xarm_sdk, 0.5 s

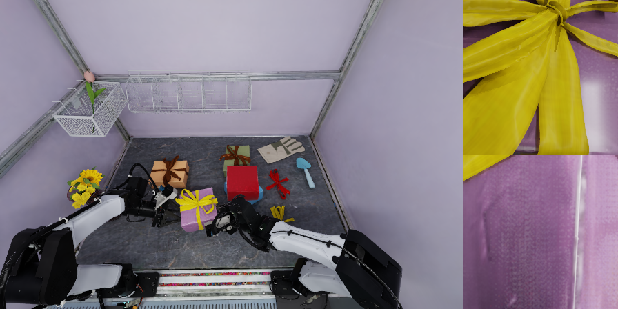R 225 -15 97, 48 65 -59, 66 17 73, 43. L 214 141 109, 0 -87 -49, -89 -23 40, 45. Camera -52 -64 791, 64 0 -77, -1 -100 -1
right.set_servo_cartesian([224.6, -15.4, 97.0, 129.0, -20.5, 127.6])
right.set_gripper_position(418)
left.set_servo_cartesian([213.8, 141.3, 109.2, 140.8, -50.7, -43.5])
left.set_gripper_position(442)

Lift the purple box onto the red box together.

right.set_servo_cartesian([219.3, 5.5, 122.6, 125.3, -23.3, 133.7])
right.set_gripper_position(411)
left.set_servo_cartesian([213.3, 135.6, 120.4, 139.0, -53.7, -43.0])
left.set_gripper_position(440)
